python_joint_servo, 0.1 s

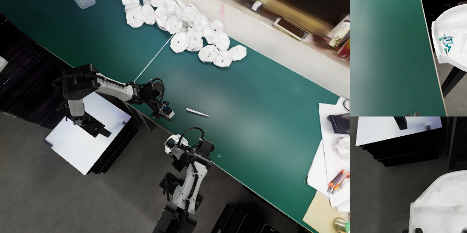R joints 7 65 27 -56 -46 -75, 109 -173 71, -13 71 -69, 97 -6 -25, 5. L joints -42 113 55 15 44 33, 249 -76 57, -9 -86 -50, -100 9 1, 3. Camera 52 -244 970, 24 17 -96, 57 -82 -1
right.servo_j([0.123, 1.131, 0.468, -0.970, -0.803, -1.308])
right.gripper.move(0.005)
left.servo_j([-0.738, 1.977, 0.954, 0.255, 0.771, 0.576])
left.gripper.move(0.003)

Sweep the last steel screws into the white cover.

right.servo_j([0.041, 1.269, 0.565, -1.045, -0.792, -1.487])
right.gripper.move(0.000)
